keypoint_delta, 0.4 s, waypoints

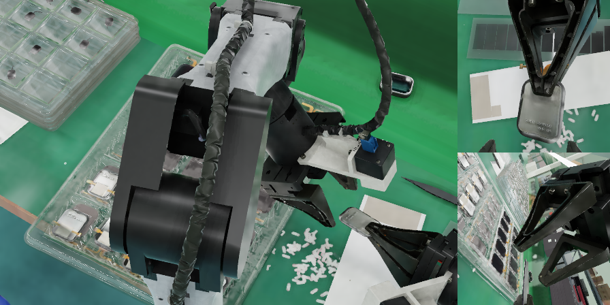R 162 740 434, -78 3 63, 20 -94 29, 2. L 120 730 470, 55 79 -26, -53 9 -84, 51. Camera 864, 0 81 59, 100 0 0

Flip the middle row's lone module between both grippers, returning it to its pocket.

R500501500506498508494504493 L519503490485500490500500491
